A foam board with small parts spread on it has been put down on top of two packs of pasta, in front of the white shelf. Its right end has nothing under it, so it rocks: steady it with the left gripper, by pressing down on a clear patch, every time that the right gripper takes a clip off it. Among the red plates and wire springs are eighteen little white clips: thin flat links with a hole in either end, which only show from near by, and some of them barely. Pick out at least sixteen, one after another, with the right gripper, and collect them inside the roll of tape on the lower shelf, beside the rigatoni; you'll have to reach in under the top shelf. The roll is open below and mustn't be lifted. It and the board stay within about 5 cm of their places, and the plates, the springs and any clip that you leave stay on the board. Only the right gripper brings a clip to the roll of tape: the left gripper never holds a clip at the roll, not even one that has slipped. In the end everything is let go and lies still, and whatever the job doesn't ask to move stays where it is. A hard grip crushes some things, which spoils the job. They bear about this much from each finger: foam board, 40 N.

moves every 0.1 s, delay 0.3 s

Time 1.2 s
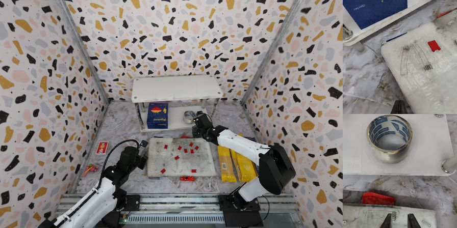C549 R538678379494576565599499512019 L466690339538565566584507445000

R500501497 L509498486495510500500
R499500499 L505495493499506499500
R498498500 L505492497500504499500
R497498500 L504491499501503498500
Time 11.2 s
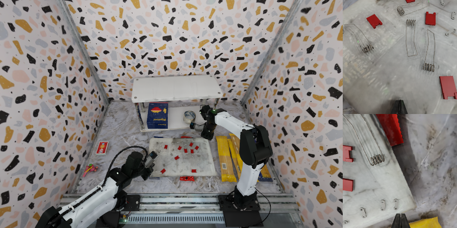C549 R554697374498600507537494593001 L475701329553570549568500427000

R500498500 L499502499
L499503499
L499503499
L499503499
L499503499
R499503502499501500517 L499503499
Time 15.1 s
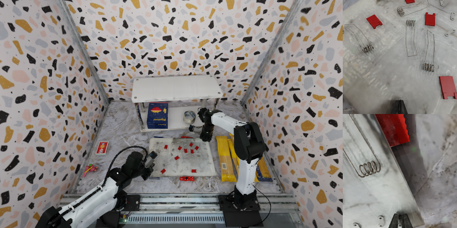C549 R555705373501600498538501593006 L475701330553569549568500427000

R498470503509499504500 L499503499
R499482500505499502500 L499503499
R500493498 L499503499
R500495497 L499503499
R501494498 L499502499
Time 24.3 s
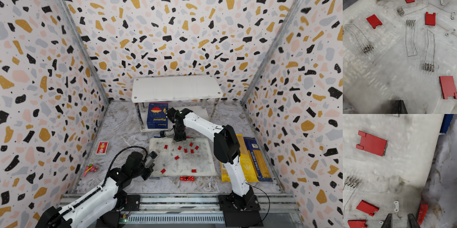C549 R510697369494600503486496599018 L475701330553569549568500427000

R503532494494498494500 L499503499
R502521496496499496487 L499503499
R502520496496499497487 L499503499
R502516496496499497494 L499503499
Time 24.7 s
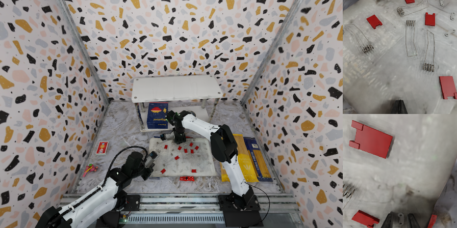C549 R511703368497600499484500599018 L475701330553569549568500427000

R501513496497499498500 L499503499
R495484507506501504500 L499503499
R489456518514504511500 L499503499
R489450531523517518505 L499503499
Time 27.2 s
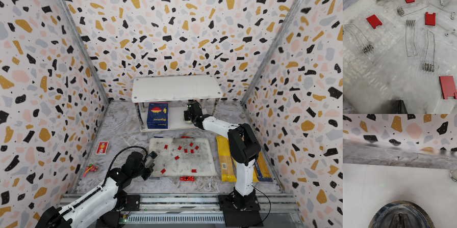C549 R530681416491559580599496515006 L475701330553569549568500427000

R502499508501503502500 L499503499
R502498509502503502500 L499503499
R502497509502502501500 L499503499
R501497506 L499503499
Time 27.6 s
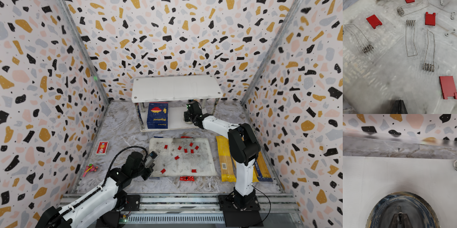C549 R530684415491563577599498513006 L475701330553569549568500427000

R500497504 L499503499
R500497502 L499503499
R500497502 L499503499
R500498502 L499503499
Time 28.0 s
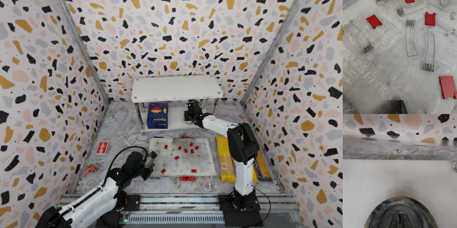C549 R531684416491563577599499512006 L475701330553569549568500427000

R500498502 L499503499
R500498501 L499503499
L499503499
L499503499
L499503499
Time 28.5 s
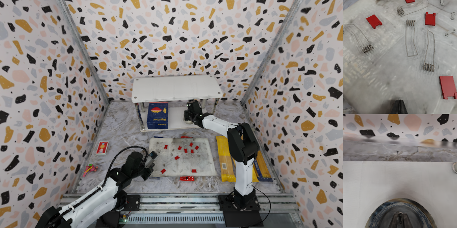C549 R531683417491562578599499512006 L475701330553569549568500427000

L499503499
R504510492495500497500 L499503499
R508519485490500494500 L499502499
R504509492495500497514 L499503499
R498497502502500501506 L499503499
R495471504512506513500 L499503499
R495448502521512524500 L499503499
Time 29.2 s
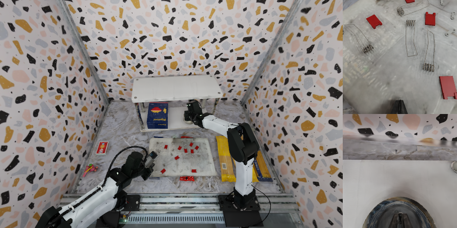C549 R532684416493564577599498511008 L475701330553569549568500427000

R503468474506519529500 L499503499
R509487447490521531500 L499503499
R509489431476523531507 L499503499
R512494423466525529507 L498503499
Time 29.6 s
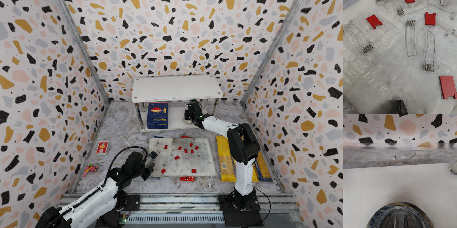C549 R532682417493557581600507504012 L475701330553569549568500427000

R508507419460526525500 L499503499
R503518417457527522500 L499503499
R495539415453528517500 L499503499
R491554413450528513500 L499503499
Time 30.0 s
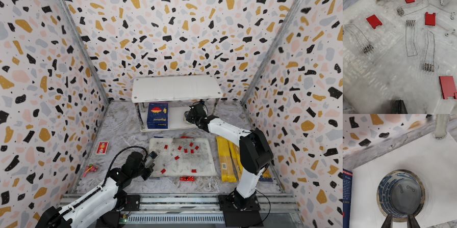C549 R534676399492570571590536474018 L475701330553569549568500427000

R487555418449529510500 L499503499
R486555421448529507500 L499503499
R486538442458524507500 L499503499
R485521461469520507500 L499503499
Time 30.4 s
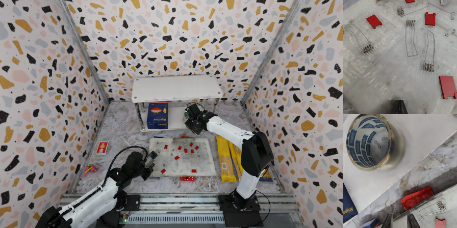C549 R530684382491589545574536443018 L475701330553569549568500427000

R491507475480513505500 L499503499
R497502480487507502500 L499503499
R503502480490503500500 L499503499
R506503481491502498500 L499503499
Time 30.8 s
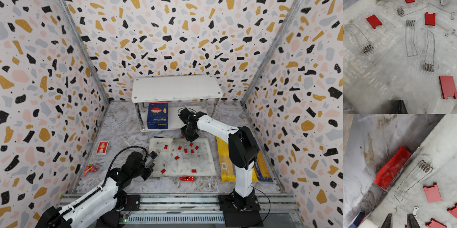C549 R523696371489598514557518420018 L475701330553569549568500427000

R506503482492501498500 L498503499
R507503483492500497500 L499503499
R506503485494500497500 L499503499
R505502489495500498500 L499503499
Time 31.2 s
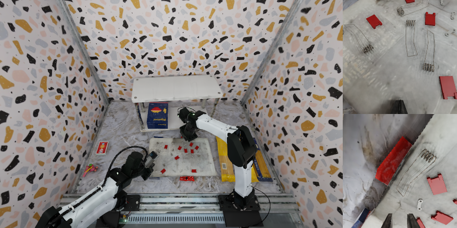C549 R522696370487598511553517417018 L475701330553569549568500427000

R503502493 L499503499
R502501496 L499503499
R501501498 L499503499
L499503499
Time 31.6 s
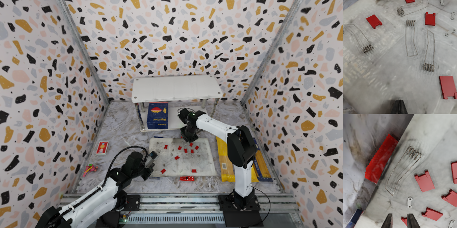C549 R523696367488599506552511416018 L475701330553569549568500427000

L499503499
L499503499
R501512496498499498500 L498503499
R502524492496498496500 L499503499
R503531491495498495500 L499503499
R503534494494499494500 L499503499
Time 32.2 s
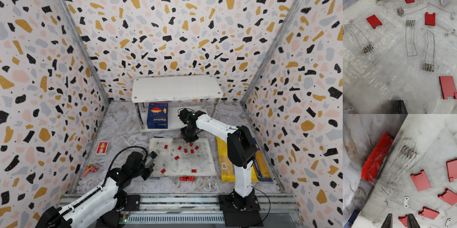C549 R523696366489599504552510415018 L475701330553569549568500427000

R502527498496499496500 L499503499
R502522500497500496500 L498503499
R502520501497500497487 L498503499
R502518502497500497487 L499503499
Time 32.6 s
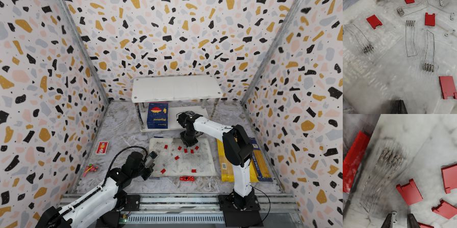C549 R524703362493600498554502416018 L475701330553569549568500427000

R503515500497500497494 L499503499
R504511498497500497500 L498503499
R500484509507498502500 L498503499
R496457521517497506505 L499503499
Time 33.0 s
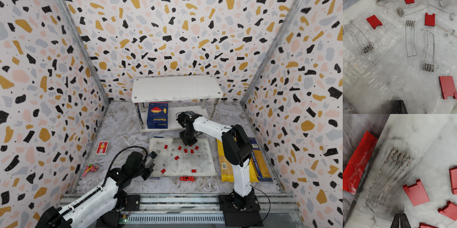C549 R523703364493600500554504416002 L475701330553569549568500427000

R502451539532488503505 L499503499
R507449556545481498500 L498503499
R513447567553478495500 L499503499
R513444575557479494500 L499503499
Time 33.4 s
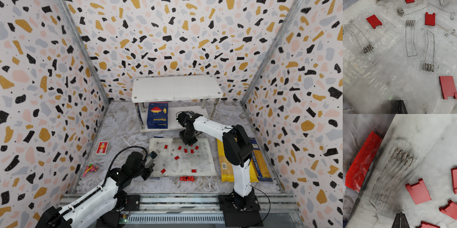C549 R523699366490599507556511418001 L475701330553569549568500427000

R513429575561481495500 L499503499
R514411575565484497500 L499503499
R514400570567486497500 L498503499
R512396564568487495500 L498503499
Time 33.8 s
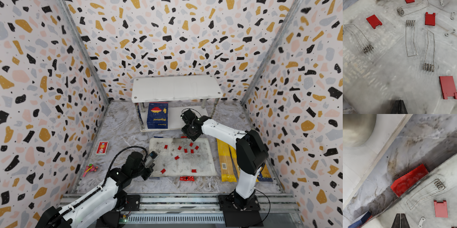C549 R527691378489590541572536440001 L475701330553569549568500427000

R506426563559485486500 L499503499
R500455563551484478500 L499503499
R496489562531482468500 L499503499
R495518558513482460500 L499503499
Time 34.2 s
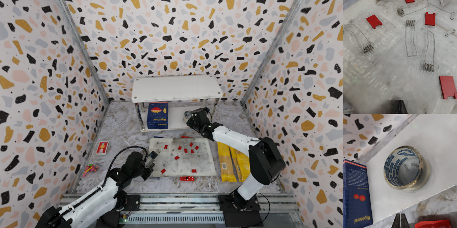C549 R531674394481559579581555478001 L475701330553569549568500427000

R497520547500485461500 L498503499
R499511538495488466500 L498503499
R501505520492493474500 L499503499
R502508508489496479500 L499503499
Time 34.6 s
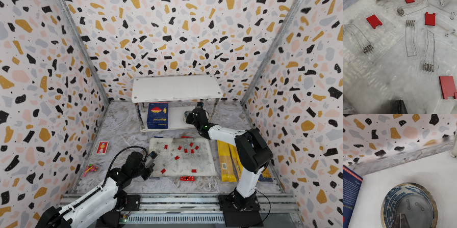C549 R531681412483549585597524505001 L475701330553569549568500427000

R505509502492499485500 L499503499
R506506502496500491500 L499502499
R505501503500501495500 L498503499
R502495506502501498500 L498503499
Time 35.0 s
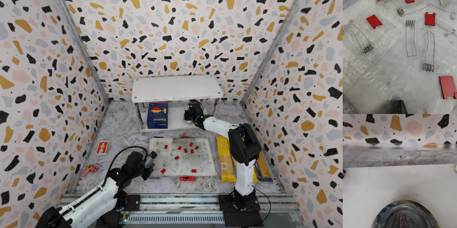C549 R530683417489561579599504511001 L475701330553569549568500427000

R501492508504501499500 L499503499
R500491509504501499500 L499503499
R499490509505501500500 L498503499
R499491508504500501500 L499503499
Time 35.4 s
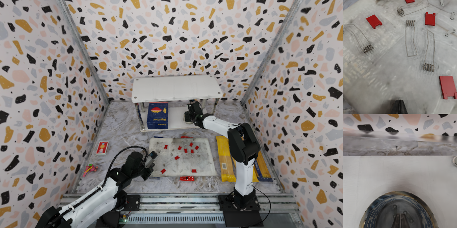C549 R532686415492565576599500511001 L475701330553569549568500427000

R499493505503500501500 L499503499
R499495504 L498502499
R499496503 L498503499
R500498502 L499503499
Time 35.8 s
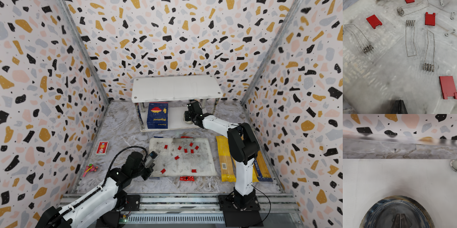C549 R532684416493563577599499511001 L475701330553569549568500427000

L499502499
L499503499
L499503499
L498503499
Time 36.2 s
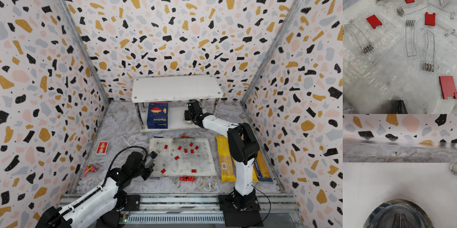C549 R532683417492562578599499511001 L475701330553569549568500427000

R501482499508509508510 L499503499
R503463497517518516510 L499503499
R507474473507526522505 L499503499
R509487448495531526500 L499503499
R507485432483531530508 L498503499
R507487423474531531508 L498503499
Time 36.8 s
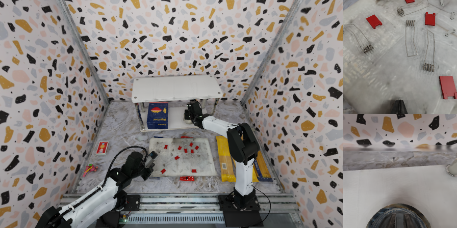C549 R532682417496557582600504502010 L475701330553569549568500427000

R507501418465530528505 L499503499
R505513415460529526500 L499503499
R500535414454528521500 L498503499
R497552412449528516500 L498503499
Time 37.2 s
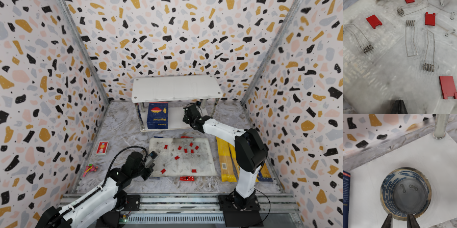C549 R530677401500566575592529475018 L475701330553569549568500427000

R495552419448527514500 L499503499
R494552426448527512500 L499503499
R494540444458523511500 L498503499
R491525461468518510500 L498503499
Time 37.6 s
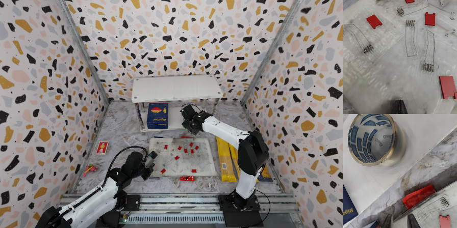C549 R526686379496591541572531438018 L475701330553569549568500427000

R494510475480512507500 L499503499
R500503482487508504500 L499503499
R505501484491505501500 L498503499
R507501485492503499500 L499503499
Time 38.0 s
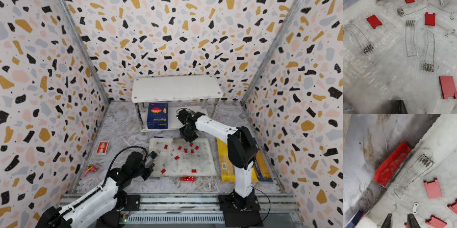C549 R521696369489599512557516420018 L475701330553569549568500427000

R509501486493503498500 L499503499
R509501486493502498500 L498503499
R509501488494502498500 L498503499
R507501491496501498500 L499503499
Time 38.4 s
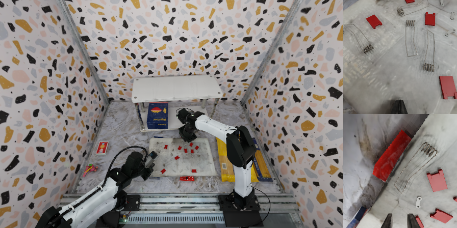C549 R520696368487599510555516418018 L475701330553569549568500427000

R505500494 L499503499
R503500496 L499503499
R501500498 L498503499
L498503499
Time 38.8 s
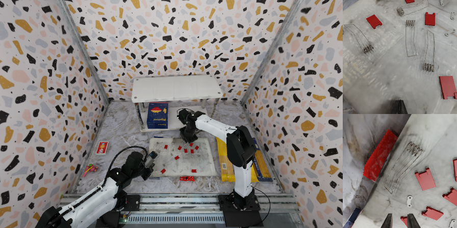C549 R522697366488599505553511416018 L475701330553569549568500427000

L499503499
L499503499
L498503499
L498503499
R499498501 L499503499
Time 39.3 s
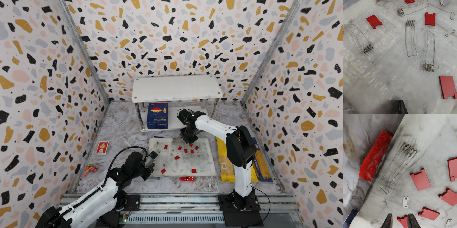C549 R523697365489599504553509416018 L475701330553569549568500427000

R502509498499499498500 L499503499
R505520496496498497500 L498503499
R506528495494498495500 L498503499
R505533496493498494500 L499503499
R504535496493498494500 L499503499
R504533497493498495500 L498503499
R503523498496499496487 L498503499
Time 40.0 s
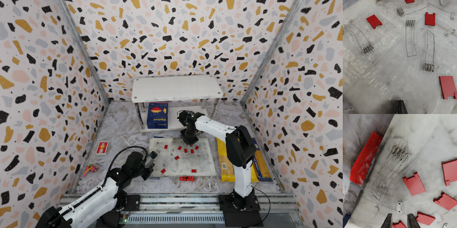C549 R524700364491600501554506416018 L475701330553569549568500427000

R502521499496499497487 L498503499
R503517497496499497494 L498503499
R503513496496499497500 L498503499
R503513496496499497500 L498503499
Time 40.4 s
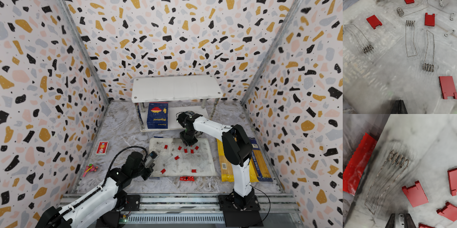C549 R524704364493600500554504416009 L475701330553569549568500427000

R503513496496499497500 L498503499
R503514496496499497505 L498503499
R503514496496499497500 L498503499
R503513496496499497500 L498503499
R503513496497499497500 L498503499
R503513496497499497500 L498503499
R503513497497499497500 L498503499
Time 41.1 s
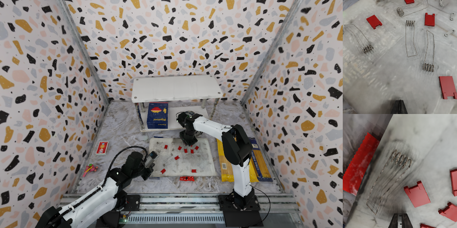C549 R523704364493600500554504416006 L475701330553569549568500427000

R504512497497499497500 L498503499
R504512497497499498500 L498503499
R503513496498499498500 L498503499
R503513496497499498500 L498503499
R503513496497499498500 L498503499
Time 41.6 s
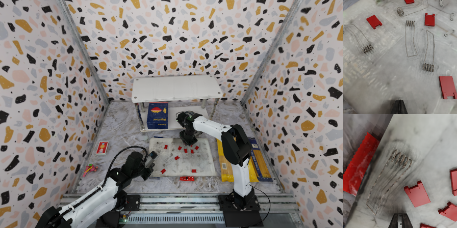C549 R523704364493600499554503416006 L475701330553569549568500427000

R499484508508498502500 L498503499
R495456519518496507500 L498503499
R501451538532488503500 L498503499
R508447557545480498500 L498503499
R513440570554477496500 L499503499
R515435577559478495500 L498503499
R516420577563481496500 L498502499
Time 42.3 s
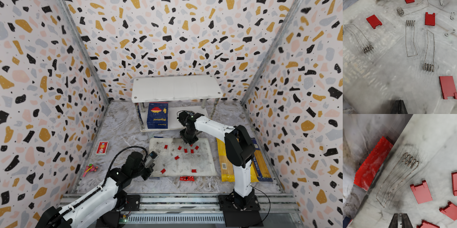C549 R524699367492599510560513421006 L475701330553569549568500427000

R514403575566484497500 L499502499
R509392568569486497500 L499503499
R506387562570488496500 L498503499
R500415561562488489500 L498503499
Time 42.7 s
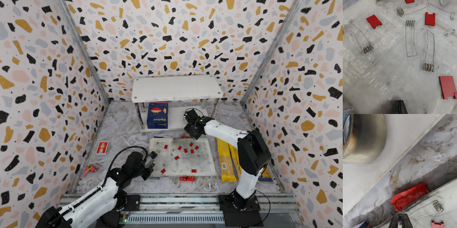C549 R531690383491586550577538448006 L475701330553569549568500427000

R496441562555487483500 L499502499
R490476561534483474500 L499503499
R488507554514480465500 L498503499
R489510543500482466500 L498503499
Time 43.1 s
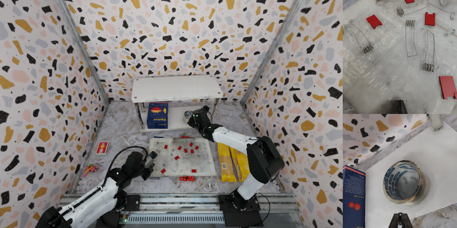C549 R533674398485552584586548485006 L475701330553569549568500427000

R489500535494484471500 L498503499
R494495519491489477500 L499503499
R499501506489494481500 L498503499
R502501499493497488500 L498503499
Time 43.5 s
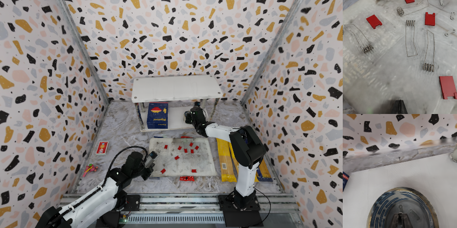C549 R532683414486551585598518505006 L475701330553569549568500427000

R502496499497499493500 L498503499
R501489503502500498500 L498503499
R499485506504500500500 L499503499
R499485506505500500500 L498503499
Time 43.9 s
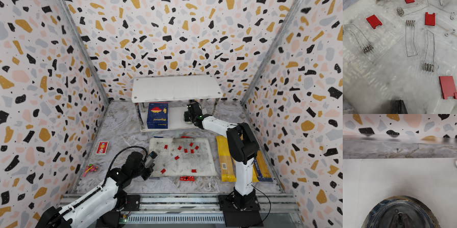C549 R531687416492564576599500511006 L475701330553569549568500427000

R498485506505500501500 L498503499
R498485506505501501500 L498503499
R498485506504501502500 L498503499
R498486506504501502500 L499503499
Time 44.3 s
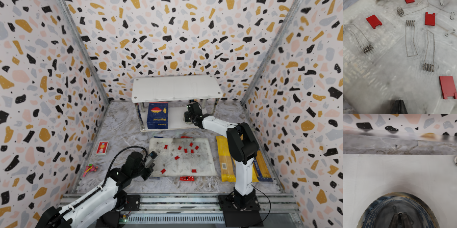C549 R532687415492565576599498511006 L475701330553569549568500427000

R499489504503500502500 L499503499
R499494502 L498503499
R499495501 L498503499
R498495501 L498503499
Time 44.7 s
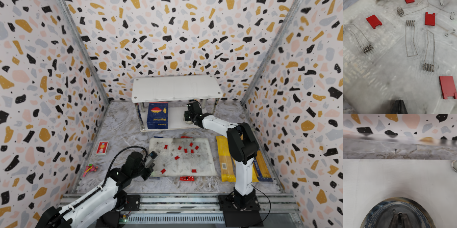C549 R532685417493563577599498511006 L475701330553569549568500427000

R498495501 L498503499
R499495501 L499503499
R499496500 L498503499
R499497500 L498503499
R499497499 L499503499
R500498499 L498503499
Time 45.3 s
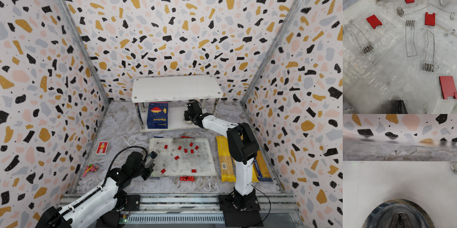C549 R531684417492562578599499511006 L475701330553569549568500427000

R500498499 L498503499
R500498499 L498503499
R500498499 L499503499
R500498499 L498503499
L498503499
L498503499
L498503499
R500502499 L498503499
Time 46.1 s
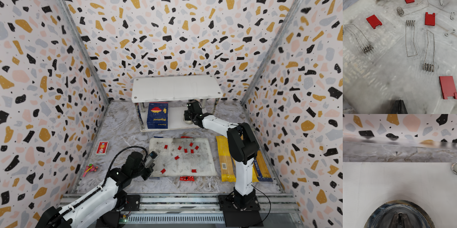C549 R531684417492562578599499511006 L475701330553569549568500427000

R500502499 L499503499
R500502499 L498503499
R505513491494501496500 L498503499
R510524482488501493500 L498503499
R505512491494501496514 L499503499
R500497504503501501506 L498503499
R496466510517497500500 L498503499
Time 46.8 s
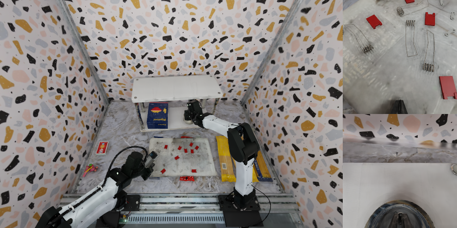C549 R531684417492562578599499511006 L475701330553569549568500427000

R494441510529494497500 L499503499
R499455486521486488500 L498503499
R503475464511480480500 L498503499
R514505437492473471507 L498503499
